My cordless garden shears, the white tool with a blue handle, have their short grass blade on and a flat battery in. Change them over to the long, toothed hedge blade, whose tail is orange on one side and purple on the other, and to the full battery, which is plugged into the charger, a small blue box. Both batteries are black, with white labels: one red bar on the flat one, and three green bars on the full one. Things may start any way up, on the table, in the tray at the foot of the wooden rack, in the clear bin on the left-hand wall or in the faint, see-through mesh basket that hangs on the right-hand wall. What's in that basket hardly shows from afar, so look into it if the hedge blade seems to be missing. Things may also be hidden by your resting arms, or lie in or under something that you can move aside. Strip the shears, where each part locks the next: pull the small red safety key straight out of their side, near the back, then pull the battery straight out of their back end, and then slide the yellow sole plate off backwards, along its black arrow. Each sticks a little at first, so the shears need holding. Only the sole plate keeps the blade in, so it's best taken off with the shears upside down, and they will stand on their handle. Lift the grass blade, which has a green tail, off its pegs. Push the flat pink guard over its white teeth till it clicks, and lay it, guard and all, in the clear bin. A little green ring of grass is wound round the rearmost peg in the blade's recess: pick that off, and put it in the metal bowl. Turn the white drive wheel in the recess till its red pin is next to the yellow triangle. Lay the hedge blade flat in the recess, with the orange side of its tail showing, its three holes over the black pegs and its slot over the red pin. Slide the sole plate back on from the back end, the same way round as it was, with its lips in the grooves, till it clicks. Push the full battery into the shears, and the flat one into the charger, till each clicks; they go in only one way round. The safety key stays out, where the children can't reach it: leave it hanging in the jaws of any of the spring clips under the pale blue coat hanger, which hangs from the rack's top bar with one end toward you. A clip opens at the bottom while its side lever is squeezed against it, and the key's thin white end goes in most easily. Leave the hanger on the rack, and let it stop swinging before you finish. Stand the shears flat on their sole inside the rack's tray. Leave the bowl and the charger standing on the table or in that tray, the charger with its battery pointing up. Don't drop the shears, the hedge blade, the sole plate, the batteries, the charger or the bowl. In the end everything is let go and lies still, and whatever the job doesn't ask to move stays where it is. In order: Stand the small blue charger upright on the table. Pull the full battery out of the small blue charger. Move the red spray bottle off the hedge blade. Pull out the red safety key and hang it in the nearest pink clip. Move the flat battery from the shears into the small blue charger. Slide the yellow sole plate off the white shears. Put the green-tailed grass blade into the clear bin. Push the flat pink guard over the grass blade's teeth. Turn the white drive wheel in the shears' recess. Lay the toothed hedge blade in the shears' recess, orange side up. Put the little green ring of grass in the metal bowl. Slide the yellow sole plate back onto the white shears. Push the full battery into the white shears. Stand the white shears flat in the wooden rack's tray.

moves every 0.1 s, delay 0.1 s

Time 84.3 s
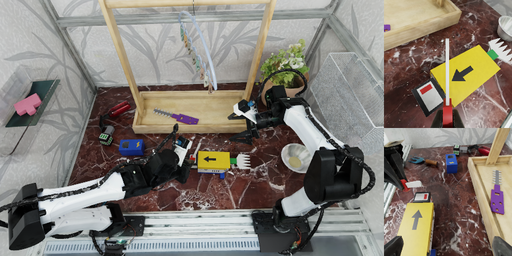C556 R529662360410542503505504600092 L494678334560558555576479439008

R494452535507501521500 L515485521513516488493
R494447543508500522500 L512486528514516488493
R496453535508500519500 L512488521512514490493
R498456529508499517500 L513485524514518488493
R499458523508499515500 L513482530517521486493
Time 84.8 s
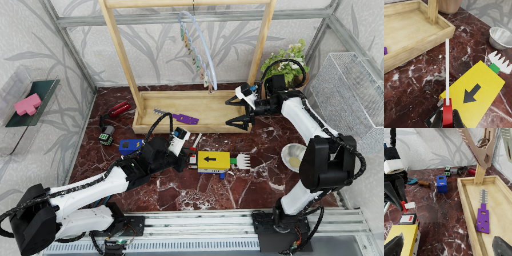C556 R526654372404527506507505600092 L495676344571548551566478429008

R500463519508499513500 L510485526515517488493
R499463520508499512500 L511483526517520487493
R498462520508498513500 L512475528520522484493
R499467516508498511500 L511477525518519486493
R499469516507497511500 L510472529521519485493
